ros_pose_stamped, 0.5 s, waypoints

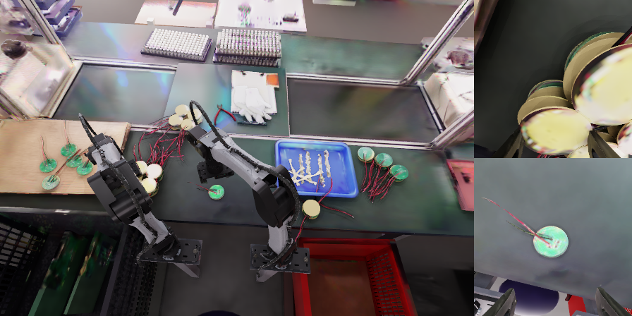R 239 54 119, 1 1 -100, 36 -93 0, 74. L 228 380 54, 5 -1 -100, 59 -80 4, 60. Camera -160 -32 964, 50 2 -87, 7 -100 2
right_pose: {position: {x: 0.2386, y: 0.0539, z: 0.1188}, orientation: {x: -0.983, y: -0.185, z: -0.006, w: 0.001}}
right_gripper: {position: 0.0738}
left_pose: {position: {x: 0.2285, y: 0.3804, z: 0.0537}, orientation: {x: 0.949, y: 0.313, z: 0.021, w: 0.015}}
left_gripper: {position: 0.0596}

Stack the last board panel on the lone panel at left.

right_pose: {position: {x: 0.2361, y: 0.0567, z: 0.1081}, orientation: {x: -0.981, y: -0.195, z: 0.005, w: -0.006}}
right_gripper: {position: 0.0743}
left_pose: {position: {x: 0.2304, y: 0.3823, z: 0.0538}, orientation: {x: 0.949, y: 0.313, z: 0.026, w: 0.013}}
left_gripper: {position: 0.0444}
